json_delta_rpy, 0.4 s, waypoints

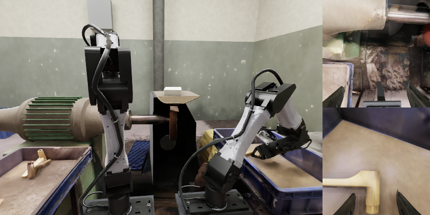R 271 -493 380, 74 21 -64, 34 -94 8, 59. L 276 193 666, 45 -2 -89, -2 -100 1, 92. Camera -410 62 787, 97 -9 -23, -10 -100 0

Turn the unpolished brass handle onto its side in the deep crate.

{"right": {"position": {"x": -0.4, "y": 4.1, "z": -12.0}, "rotation": {"roll": 2.5, "pitch": 0.3, "yaw": -0.7}, "grip": 0.63}, "left": {"position": {"x": 0.1, "y": 0.0, "z": 0.1}}}
